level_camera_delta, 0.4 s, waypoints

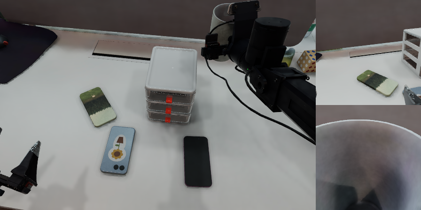R 174 371 498, -18 26 95, 98 0 19, 79. L -294 423 216, 32 -3 95, 95 4 -32, 87. Camera 601, 0 81 59, 100 0 0

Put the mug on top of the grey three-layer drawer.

R429471482498503500474 L500500500
